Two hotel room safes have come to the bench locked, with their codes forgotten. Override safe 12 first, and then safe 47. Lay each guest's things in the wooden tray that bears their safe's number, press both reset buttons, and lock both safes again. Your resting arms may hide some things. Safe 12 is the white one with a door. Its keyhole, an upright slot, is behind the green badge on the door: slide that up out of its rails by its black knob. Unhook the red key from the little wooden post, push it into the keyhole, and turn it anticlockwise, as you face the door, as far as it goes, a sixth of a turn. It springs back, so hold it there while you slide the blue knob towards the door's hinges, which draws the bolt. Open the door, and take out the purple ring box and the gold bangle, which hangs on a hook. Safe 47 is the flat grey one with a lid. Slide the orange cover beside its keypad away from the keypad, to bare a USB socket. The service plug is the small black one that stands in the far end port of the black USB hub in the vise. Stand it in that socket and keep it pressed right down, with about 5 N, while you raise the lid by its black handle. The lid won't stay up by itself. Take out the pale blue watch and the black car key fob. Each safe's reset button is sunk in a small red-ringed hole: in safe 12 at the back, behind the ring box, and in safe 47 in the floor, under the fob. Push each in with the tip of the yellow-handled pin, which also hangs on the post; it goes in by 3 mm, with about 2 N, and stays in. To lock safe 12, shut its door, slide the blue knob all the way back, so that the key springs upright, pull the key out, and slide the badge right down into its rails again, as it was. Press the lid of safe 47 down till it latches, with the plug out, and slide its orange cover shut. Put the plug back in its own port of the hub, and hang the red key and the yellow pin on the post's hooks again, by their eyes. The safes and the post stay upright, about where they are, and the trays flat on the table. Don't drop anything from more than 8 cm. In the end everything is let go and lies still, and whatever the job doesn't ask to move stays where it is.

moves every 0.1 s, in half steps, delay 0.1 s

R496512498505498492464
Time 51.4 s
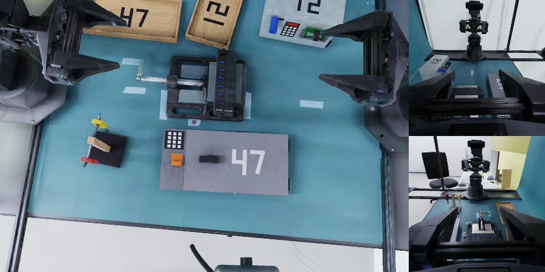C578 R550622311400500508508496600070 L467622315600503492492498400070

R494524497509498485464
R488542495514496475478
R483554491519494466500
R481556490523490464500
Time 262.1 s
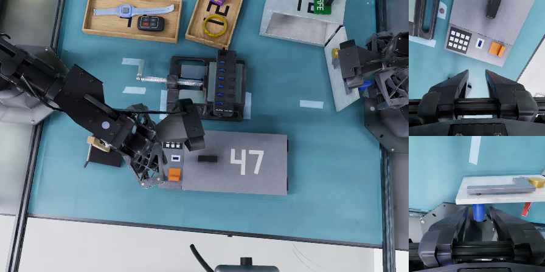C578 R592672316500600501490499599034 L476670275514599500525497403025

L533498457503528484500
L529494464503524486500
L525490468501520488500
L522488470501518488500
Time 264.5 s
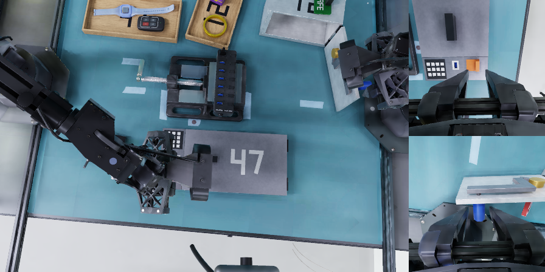C578 R592672316500600501489499599034 L484673264526597499495501400025

hold
R500500500500498500476 L500520498
R500500500500498500476 L500538496
R500500502500498498487 L496552498
R500500500500500500493 L492564503504500506500
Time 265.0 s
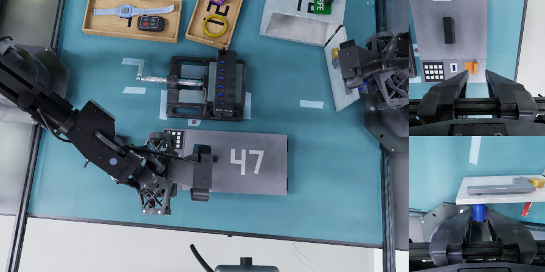C578 R592672316500600501489499599017 L485674263528596498495499400025

R490500501500508500493 L491564507504500506500
R480500502500516500493 L489560507504500506500
R462500501500528500490 L490546521504500506500
R452500502500538500490 L491534535504500506500
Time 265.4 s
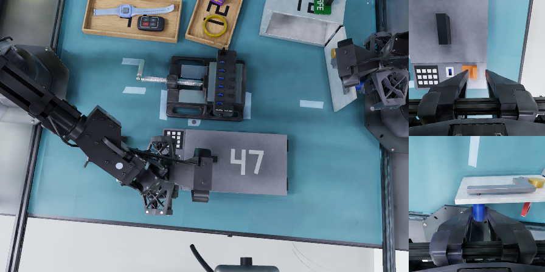C578 R590672316500600501495499600017 L485680263528596498495499400025

R446500500500542500490 L494526547502498506500
R444500501500544500490 L496518554
R444500505502544500490 L499512556
R444500507502544500490 L498508554
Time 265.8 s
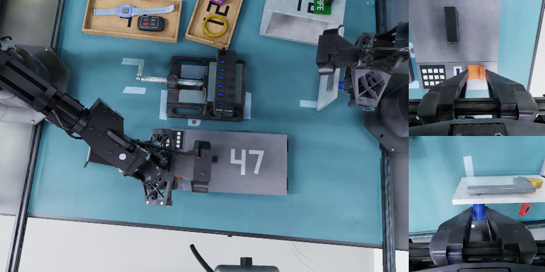C578 R580672315501600500521500598017 L485683268527596498495500400025

R445500511502544500490 L498508550
R447500514502544500490 L498508552
R447498520502544500490 L497508536
R450498522502542500490 L496510524
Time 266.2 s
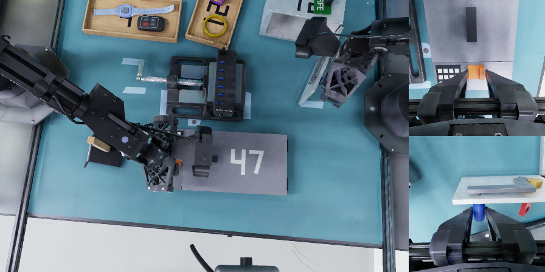C578 R570672316501600500547500588017 L485683274527596498495500400025

R452500526502542500490 L494504504
R454500532502544502490 L493498489
R455498538502546502490 L495474490
R457500540502546500490 L496450494
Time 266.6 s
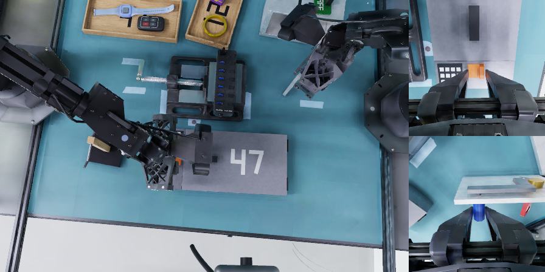C578 R562672320501600500568499573017 L485682274526597499496500400025

R459498543500546500490 L498446500
R464498545500546500490 L500450502
R468498549502546500490 L500472502
R470498551502546500490 L500490502
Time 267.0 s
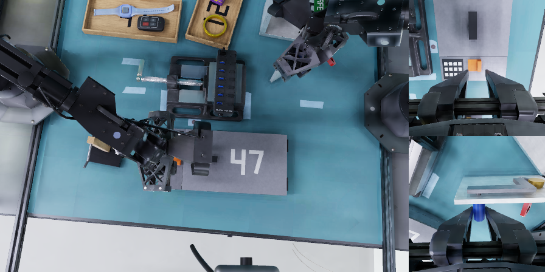C578 R554672326501600500586499552017 L484674274526597499496500400025

R474498552502546500490
R476498554502546500490
R480496556502546500490
R485496557502546500490
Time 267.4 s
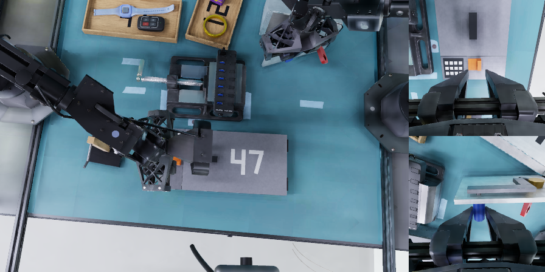C578 R548672334501600500596499527017 L484673274526597499496500400025

R490496555500544500490
R494496551500540500490
R499496534500526500490
R501496532502522500490
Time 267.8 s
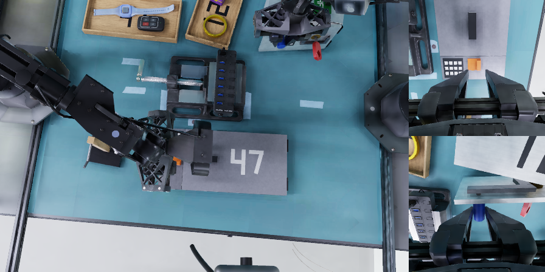C578 R545672342501600499600499504017 L484673274525597499496500400025

R502496530502522500490
R504496524502518500490
R504496524502516500490
R504496522500516500490
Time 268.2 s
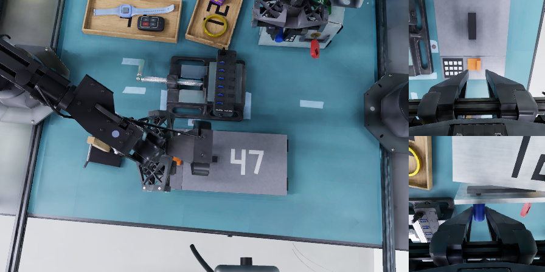C578 R544672346500600500600500494017 L484673274525597499496500400025

R504496524500518500490
R506496520500514500490 L500504502
R506494520502514500490
R506494522502514500490
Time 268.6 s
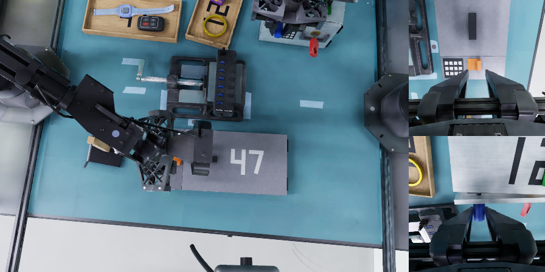C578 R544672348500600499599500486017 L484673274526597499496500400025

R505494518500512500490
R507496511500508500490
R505496510
R507494507
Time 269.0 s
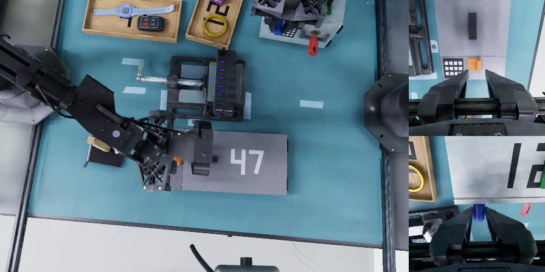C578 R544672350500600499598500482017 L484673274525597499496500400025

R507494507
R507496507
R507496507
R504494506
R504496504
R504496504
R504494504
R504494504
R502494504
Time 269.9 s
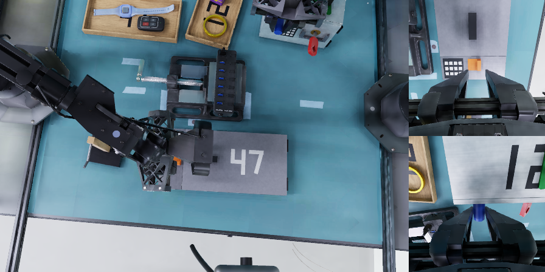C578 R544672350500600499598499481017 L484673274525597499496500400025

R500496504
R502496502
R502496502
R500496504
R502498504
R500496504
R500496504
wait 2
R494498504
R488498505
R488496505
R482498505
R476498506
R476498506
R474498506
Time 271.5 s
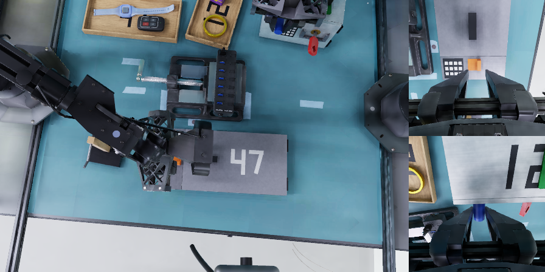C578 R544672350501600498598498480017 L485673274525597499496500400025

R470498506
R472498506
R478500504
R480498502
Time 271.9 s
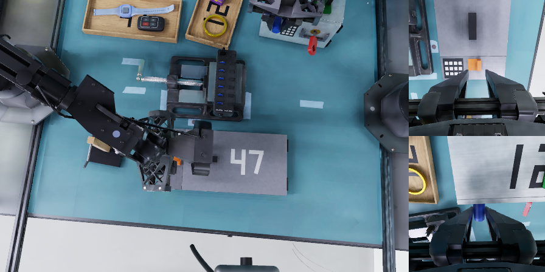C578 R543672351502600498598498480017 L485673274525597499496500400025

R482500501
R482500501
R482500501
R484498499
R488498501
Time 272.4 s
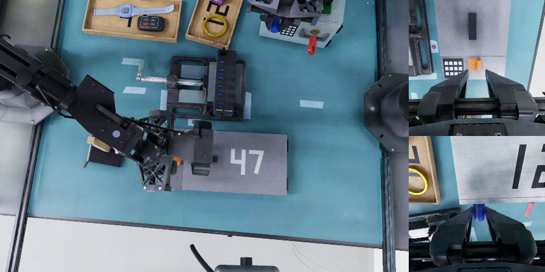C578 R542672351501600499598498479017 L485673274525597499496500400025

R492498501
R496498500
R496498498
R496498498
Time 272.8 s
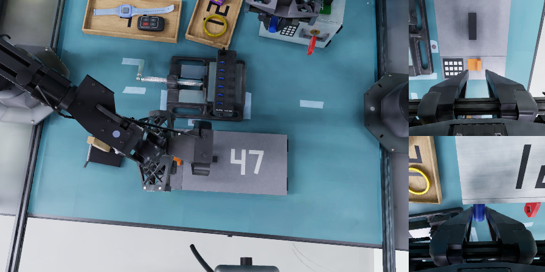C578 R541672351501600499598499479017 L485673274525597499496500400025

R496498500502498500518 L493494519502500498500
R498498500502498500518 L487486537502500496500
R500500496500500500513 L481476560500498494500
R507508489 L480466572499498492500
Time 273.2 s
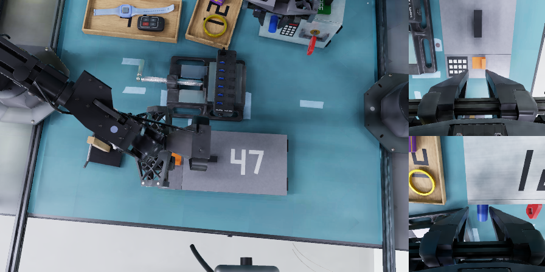C578 R540670353500600501598501480033 L483672277526597500496501400025

R507508489 L480468572499498492500
R507490489 L476472570499498492500
R509472489 L474472570499498492500
R507460491498498498500 L474472570499498492500
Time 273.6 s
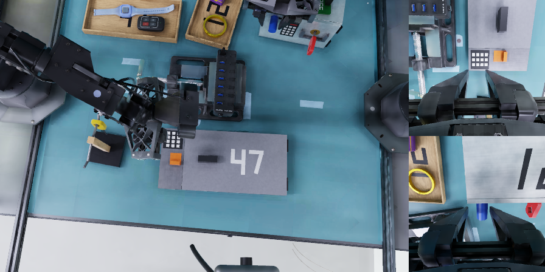C578 R540670352500600500598500480034 L480667290530595500497501400025

R503460494500488500500 L474474572498496494500
R503466494500478500500 L474474572498498494500
R503472494500476500500 L476474570499496492500
R505480492500472500500 L474478570500496494500
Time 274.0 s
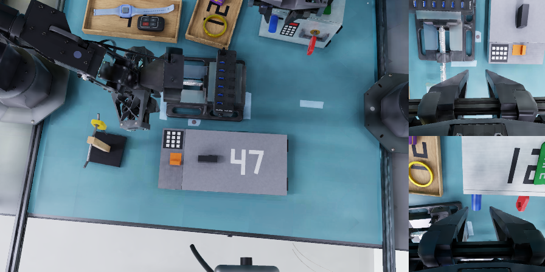C578 R542664351501600500599499487034 L476662303535594500498501400025

R505488492500468500500 L474476570500498494500
R505494490500470500500 L475478568498498494500
R509498487498464498500 L474480570498496494500
R511500485498458498500 L474478570498496494500
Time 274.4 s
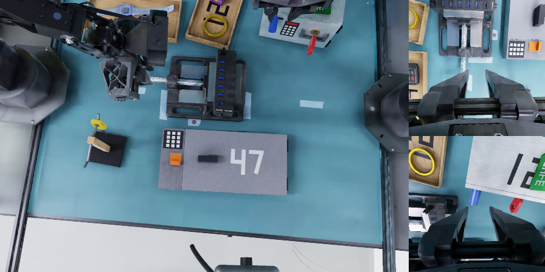C578 R543661351500600500600500506034 L473657316539592501499501400025

R509502487498470498500 L480488548
R509502487498470498500 L485494531
R511504487498462498500 L486496523500500500500
R515504485498456498500 L489498517
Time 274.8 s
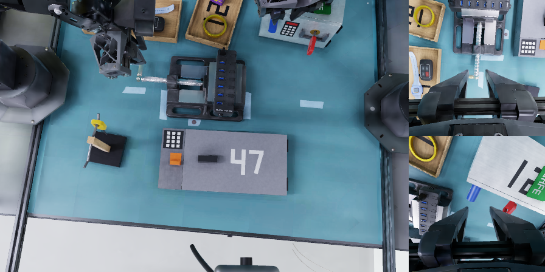C578 R545660350500600500596500527034 L470654325542591501501501400025

R513502483498454498500 L493504509
R513502483498454498500 L496506498
R513504483498454498500 L498508498
R513504485498454498500 L498506498
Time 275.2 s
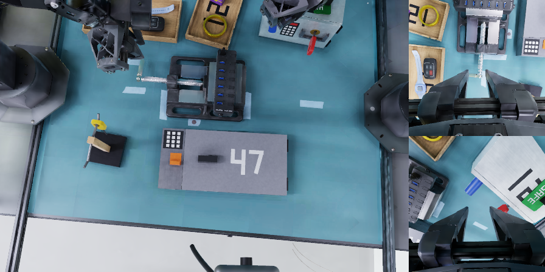C578 R547660348500600500584500554034 L469653327542591502501501400025

R513506483500454498500 L498508498
R513506483500454496500 L498506498
R513506485500454494500 L498504498
R513506487500454494500
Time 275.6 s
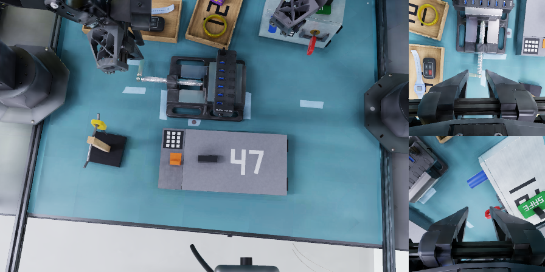C578 R549659346501600501566499575034 L469654326542591501501501400025

R515508487500454494500
R515508485499454492500
R515508487499454492500
R515510487499454490490
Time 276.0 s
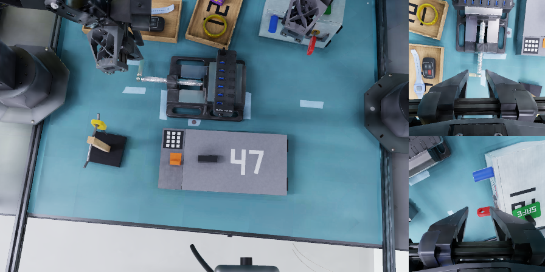C578 R551659345503600503541496591034 L469654326542591501501501400025

R517510487501454490490
R517512487501456488494
R517512487501456488500
R515514489503454488500
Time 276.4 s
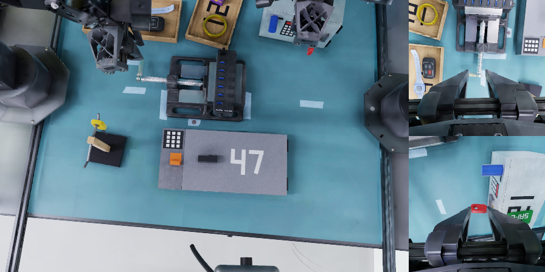C578 R554660344506600506514493599025 L469654326542591501501501400025

R517514489503454486500
R517514491505456486500
R517514491505456484500
R515516491507456483500
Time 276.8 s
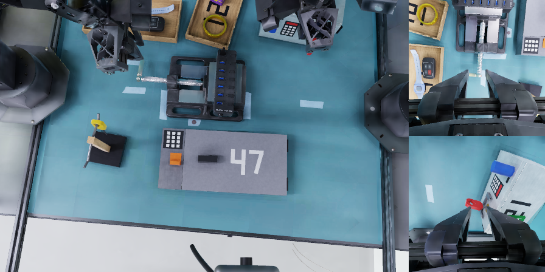C578 R556661344511599512486489598025 L469654326542591501501501400025

R515516491507456483500
R515516493507456483500
R516518495507456481500
R516518495508456481500
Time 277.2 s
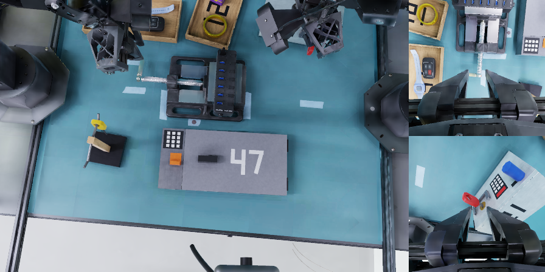C578 R558662343515597521459487590025 L469654326542591501501501400025

R515518493508456481500
R517518493508456481500
R516518495508456481500
R516520495508456481500
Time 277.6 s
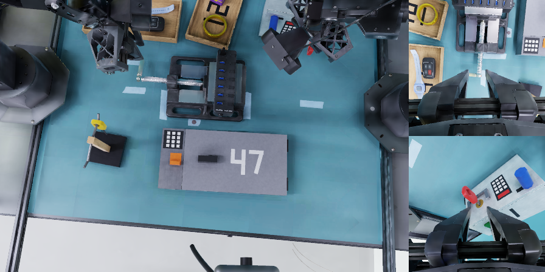C578 R561663343517594531435487575025 L469654326542591501501501400025

R518520495508456481500
R516520495510456481500
R518518495510456479500
R516520497510456479500
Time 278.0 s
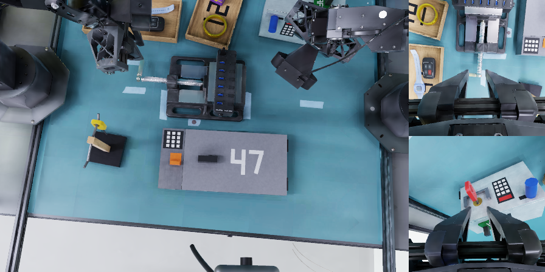C578 R563665343515590541417489555025 L469654326542591501501501400025

R518520497508458479500
R514518497505472486500
R514516497505474488500
R516518497507470483500
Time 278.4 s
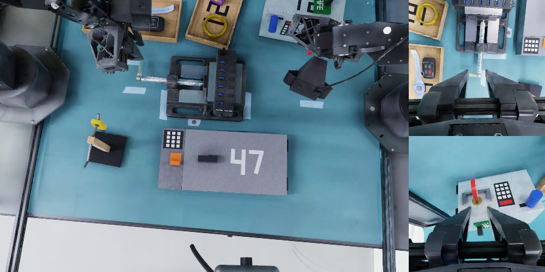C578 R564666343512586549407493535025 L469654326542591501501501400025

R516518495507472483500
R512516495505478488500
R510514497503486490500
R508512497501492492500
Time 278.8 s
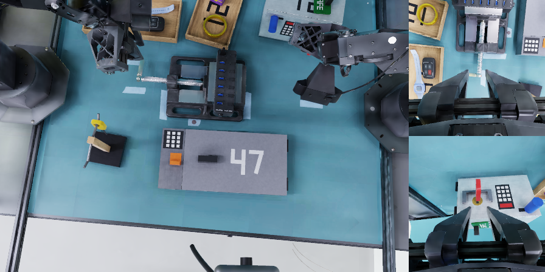C578 R565667343509584554402497521025 L469654326542591501501501400025

R508512497499496492500
R508512497499498492500
R508512495500498494500
R508514495500498494500
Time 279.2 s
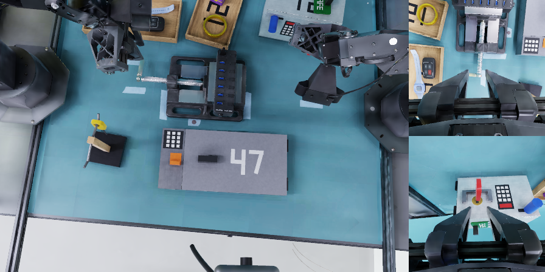C578 R566667343509583554402497520025 L469654326542591501501501400025

R506510498
R504508498
R502506500
hold
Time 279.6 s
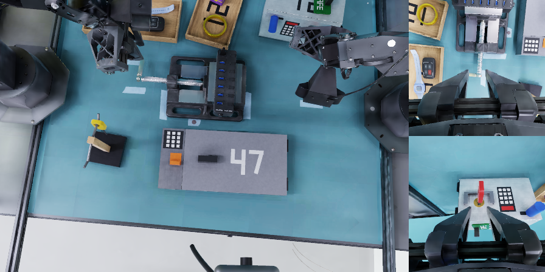C578 R566668342510583554402499519025 L469654326542591501501501400025

hold
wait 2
R499514508502504500500
R499526516504508500500
R499524514502508500500
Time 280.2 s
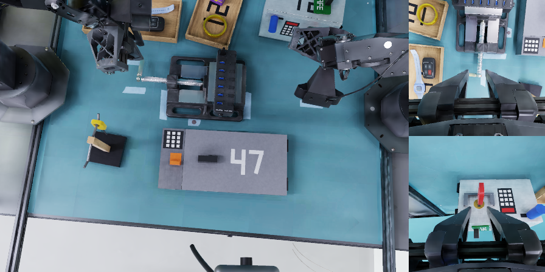C578 R566670343511583555402500519025 L469654326542591501501501400025

R501520516502508500500
R503518518502508502500
R503518516502508502500
R503516514502506502500
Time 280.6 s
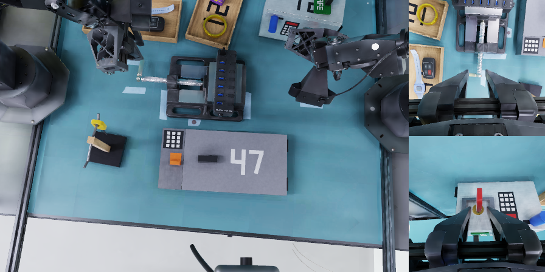C578 R566674345513582556403500522025 L469654326542591501501501400025

R505514514
R503512514
R505512514
R505510512
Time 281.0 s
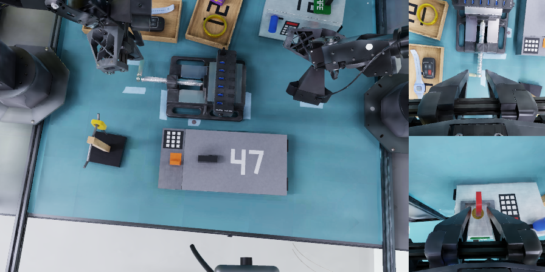C578 R566676346513582556403500523025 L469654326542591501501501400025

R505506508
R504502506
R504500504
R504500504
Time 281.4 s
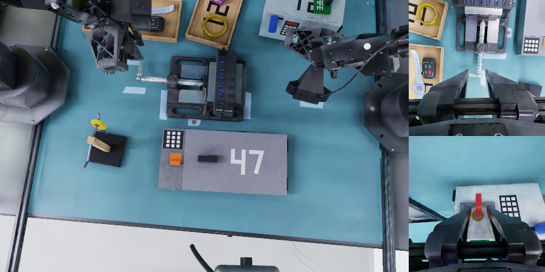C578 R566677347513582556403500523025 L469654326542591501501501400025

R502500504
hold
hold
hold
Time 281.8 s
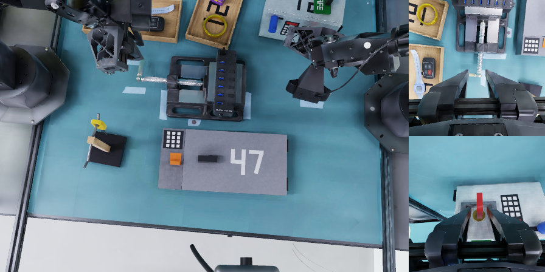C578 R567678348514582556403500525025 L469654326542591501501501400025

hold
R500500500500502500476
R500500498500500500476
R500500500498500500490
R500500500498500500494
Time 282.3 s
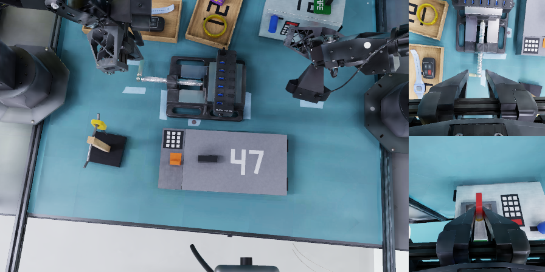C578 R567678348514582556403499525007 L469654326542591501501501400025

R500498500500500500494
R500500500500500500494
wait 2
R497498490
R497500482
R492498473
R491500469
R491490463
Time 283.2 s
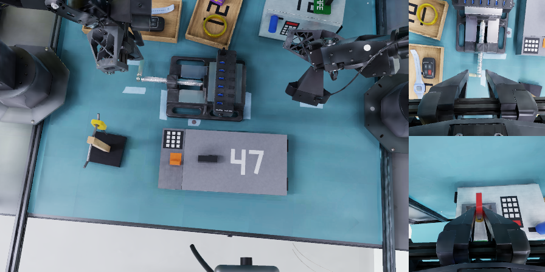C578 R566678345514582556403499525007 L469654326542591501501501400025

R489478459
R471456438498504504494
R455438417495508508494
R445446414489514515494
